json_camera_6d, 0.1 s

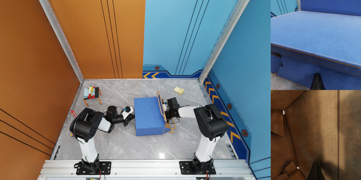R 148 213 950, -73 35 59, 67 53 52, 0. L -3 192 908, 92 -6 39, 32 69 -65, 0. Camera 875, -1 -65 -76
{"right": {"position": [0.148, 0.213, 0.950], "rotation": [0.134, -0.772, 0.622, 0.668, 0.534, 0.519], "gripper": 0.000}, "left": {"position": [-0.003, 0.192, 0.908], "rotation": [0.230, -0.718, -0.657, 0.319, 0.694, -0.646], "gripper": 0.000}}

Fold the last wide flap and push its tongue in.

{"right": {"position": [0.149, 0.222, 0.953], "rotation": [0.134, -0.756, 0.641, 0.682, 0.539, 0.494], "gripper": 0.000}, "left": {"position": [0.004, 0.189, 0.896], "rotation": [0.206, -0.687, -0.697, 0.286, 0.724, -0.628], "gripper": 0.000}}
